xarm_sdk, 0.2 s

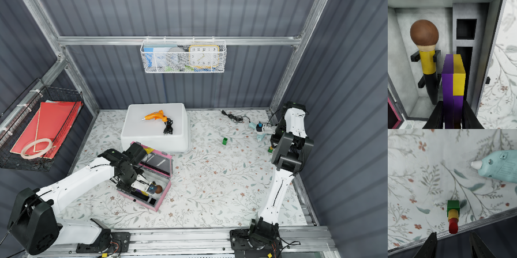R 421 -488 76, -1 0 -100, 89 -46 -1, 38. L 196 193 93, 7 0 -100, -90 42 -6, 19. Camera -133 -60 867, 64 0 -77, -2 -100 -1
right.set_servo_cartesian([421.3, -487.6, 75.6, -179.2, 0.2, 62.8])
right.set_gripper_position(362)
left.set_servo_cartesian([195.7, 192.9, 93.1, -176.7, 1.7, -115.1])
left.set_gripper_position(181)

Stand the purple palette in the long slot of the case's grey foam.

right.set_servo_cartesian([421.2, -487.7, 75.6, -179.2, 0.3, 62.8])
right.set_gripper_position(355)
left.set_servo_cartesian([182.1, 195.0, 88.1, -180.2, 0.1, -114.6])
left.set_gripper_position(55)
